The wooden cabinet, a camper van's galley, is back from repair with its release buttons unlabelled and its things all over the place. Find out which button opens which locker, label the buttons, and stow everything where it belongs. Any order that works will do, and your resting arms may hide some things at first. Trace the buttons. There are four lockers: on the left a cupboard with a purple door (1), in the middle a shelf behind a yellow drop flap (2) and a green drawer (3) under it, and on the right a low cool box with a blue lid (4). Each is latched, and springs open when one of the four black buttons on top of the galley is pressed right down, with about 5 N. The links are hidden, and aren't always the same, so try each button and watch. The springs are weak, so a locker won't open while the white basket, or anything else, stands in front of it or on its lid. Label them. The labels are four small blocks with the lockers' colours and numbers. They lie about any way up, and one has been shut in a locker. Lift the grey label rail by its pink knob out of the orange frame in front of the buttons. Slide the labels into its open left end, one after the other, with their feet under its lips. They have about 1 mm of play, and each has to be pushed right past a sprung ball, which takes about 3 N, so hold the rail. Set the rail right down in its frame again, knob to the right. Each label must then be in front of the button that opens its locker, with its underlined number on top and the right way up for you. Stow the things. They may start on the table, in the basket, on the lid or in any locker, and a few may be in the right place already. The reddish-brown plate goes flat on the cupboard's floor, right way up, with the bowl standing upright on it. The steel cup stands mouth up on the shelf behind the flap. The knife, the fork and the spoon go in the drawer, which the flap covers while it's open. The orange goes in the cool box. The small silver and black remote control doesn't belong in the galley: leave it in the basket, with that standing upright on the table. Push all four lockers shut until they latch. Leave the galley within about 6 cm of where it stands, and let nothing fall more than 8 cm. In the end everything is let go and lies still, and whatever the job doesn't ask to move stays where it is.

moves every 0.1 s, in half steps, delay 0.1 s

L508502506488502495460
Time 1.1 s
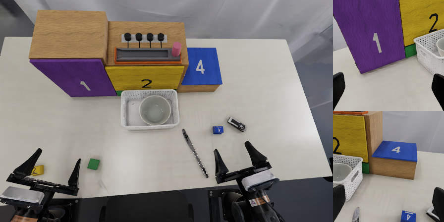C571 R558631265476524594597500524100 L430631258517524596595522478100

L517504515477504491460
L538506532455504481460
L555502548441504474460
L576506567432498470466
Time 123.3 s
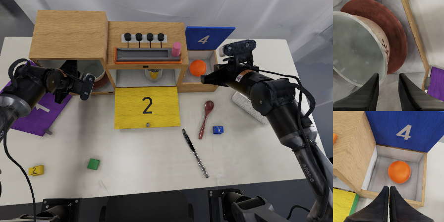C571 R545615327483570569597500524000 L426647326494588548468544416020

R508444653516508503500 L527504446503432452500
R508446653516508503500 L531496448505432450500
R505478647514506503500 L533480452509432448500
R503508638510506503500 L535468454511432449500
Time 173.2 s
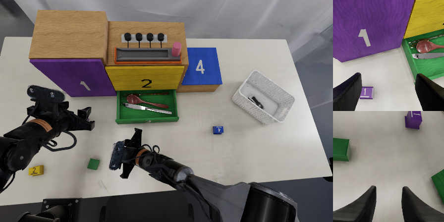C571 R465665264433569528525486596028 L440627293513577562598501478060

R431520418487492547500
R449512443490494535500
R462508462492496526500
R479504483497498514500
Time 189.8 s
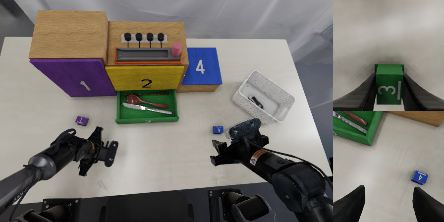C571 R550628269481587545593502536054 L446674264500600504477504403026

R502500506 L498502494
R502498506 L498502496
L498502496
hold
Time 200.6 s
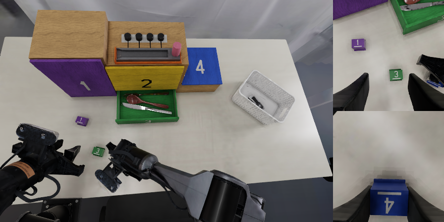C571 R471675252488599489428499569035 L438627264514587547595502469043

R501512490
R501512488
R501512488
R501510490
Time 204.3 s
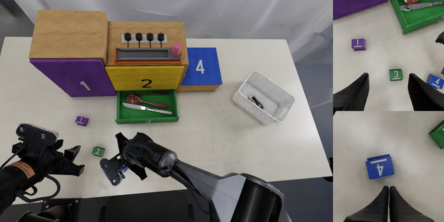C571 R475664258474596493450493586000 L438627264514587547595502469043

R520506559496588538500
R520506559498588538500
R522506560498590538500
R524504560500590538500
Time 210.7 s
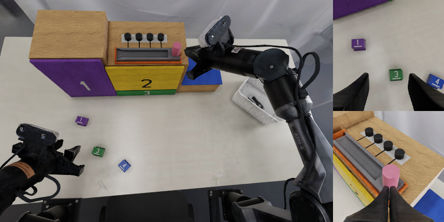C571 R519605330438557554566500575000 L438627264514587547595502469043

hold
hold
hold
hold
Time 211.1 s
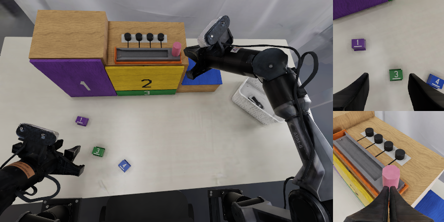C571 R519605330438557554566501575000 L438627264514587547595502469043

R500500502500500500540
R500500502500500500540
R500500500500500500540
R500498500500500500525
R500498500500500500511
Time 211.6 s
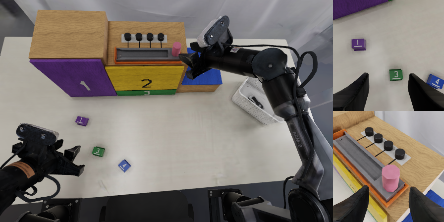C571 R519605330438557554566501575049 L438627264514587547595502469043

hold
hold
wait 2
R487512511
R474524524
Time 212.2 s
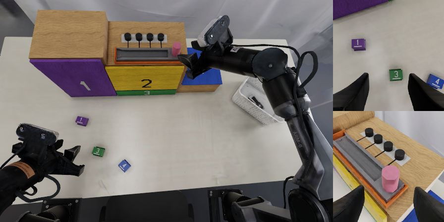C571 R519605330438557554566501575055 L438627264514587547595502469043

R468532530
R464532530
R466524526
R468520524
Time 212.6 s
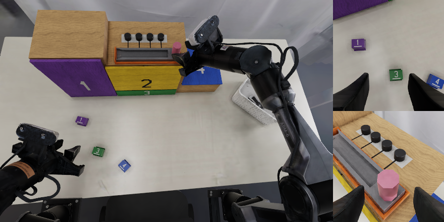C571 R515610334438558553566501575055 L438627264514587547595502469043

R479510515
R488504507
R494498504
R494496502
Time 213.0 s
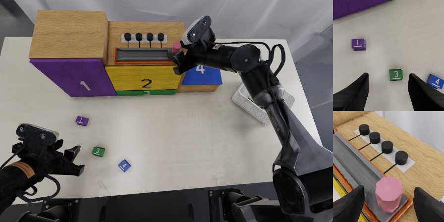C571 R512613337438558553566501576055 L438627264514587547595502469043

R494496502
R496498500
hold
hold
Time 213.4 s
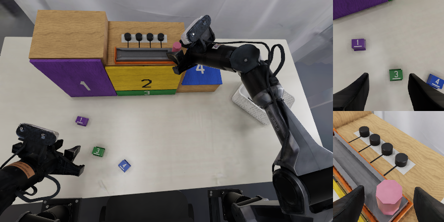C571 R511612337438557554566500575055 L438627264514587547595502469043

hold
hold
R500502500500500500460
R500502500500500500460
R500502500500500500460
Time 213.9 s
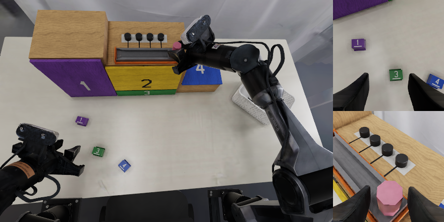C571 R511612337438557554566500575032 L438627264514587547595502469043

R500502500500500500477
R500502500500500500477
R500502500500500500477
R498498500
R496494502
R498478502
R500460502
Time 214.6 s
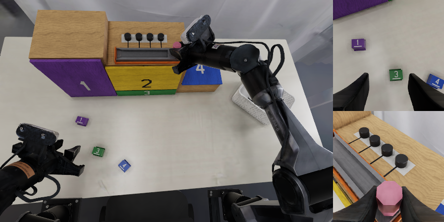C571 R511612337438557554566500575024 L438627264514587547595502469043

R500452500
R498448498
R500462498
R500476498
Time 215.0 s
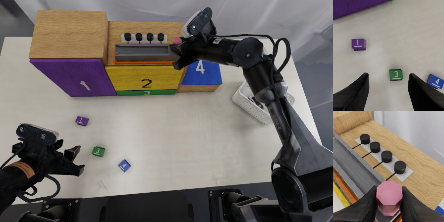C571 R511607338438558553566500575024 L438627264514587547595502469043

R500482498
R500484498
R500484498
R500484498
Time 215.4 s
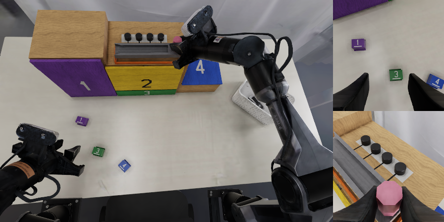C571 R511607337438558553566501575024 L438627264514587547595502469043

R500486498
R500488498
R500490498
R500492498
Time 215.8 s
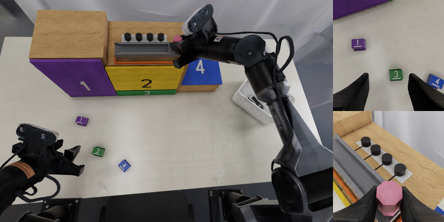C571 R511606337438558553566501575024 L438627264514587547595502469043

R500494498
hold
hold
hold
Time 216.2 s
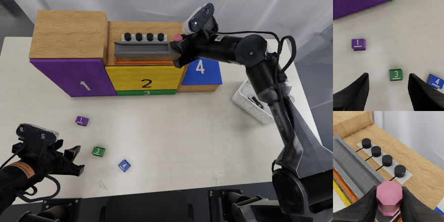C571 R511605337438557554566500575024 L438627264514587547595502469043

hold
R502494476498502504490
R501486450497502510490
R496500410497504510490
R487518383497504510490
R477560380500508502490
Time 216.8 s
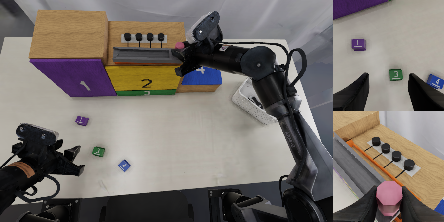C571 R511603327437556554567504574024 L438627264514587547595502469043

R471594388500510496490
R472618404502516492490
R475628412502520492490
R479628417502524496490
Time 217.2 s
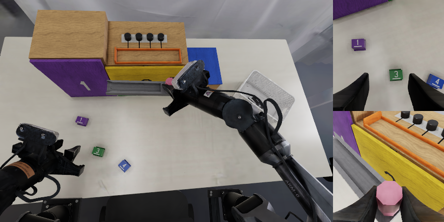C571 R506618306440558556569502572024 L438627264514587547595502469043

R481626417500526498490
R483624413500528500490
R486624411500528500490
R492628411500530500490
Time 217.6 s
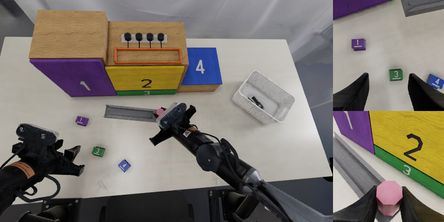C571 R500638290448558562577501564024 L438627264514587547595502469043

R494628411500528498490
R501616426502528498490
R506604440504526496490
R510582469506522496490
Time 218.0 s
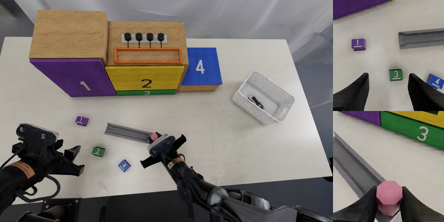C571 R497658274457560567585502553024 L438627264514587547595502469043

R513564487506516496490
R516548499506510498490
R514538503506506498490
R510526505506502496490
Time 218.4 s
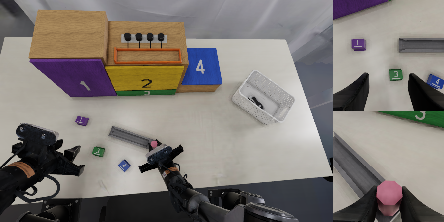C571 R498668271463559572589502545024 L438627264514587547595502469043

R510516503504500494490
R510508503504498494490
R510508503504498494490
R510508503504498494490
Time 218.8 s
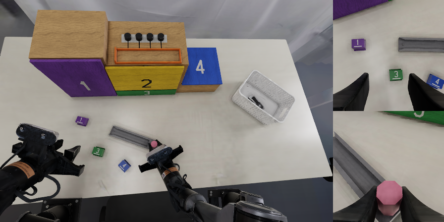C571 R498670271463558572590502544024 L438627264514587547595502469043

R510508503504498494490
R510506501
R508506499
R508506499
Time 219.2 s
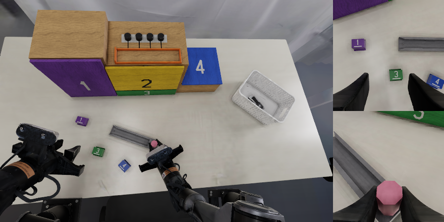C571 R498670271463557573589500545024 L438627264514587547595502469043

R506506498
R504506498
R504506498
R504504498
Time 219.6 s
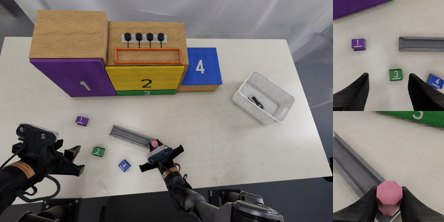C571 R498670271463557574590500545024 L438627264514587547595502469043

R504504498
R502504498
R502504498
R502504498
R502504498
R502504498
R502504498
hold
L497510510498512508512
L493522520493522518512
L486540535486542529507
L483554549482556537500
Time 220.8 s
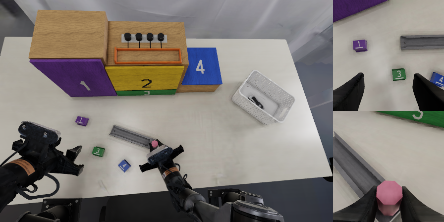C571 R498670271463557574590500545024 L437628266512589544593506463055

L478564557478570539500
L476566561478576537500
L474568560478580533500
L474566560480582531500
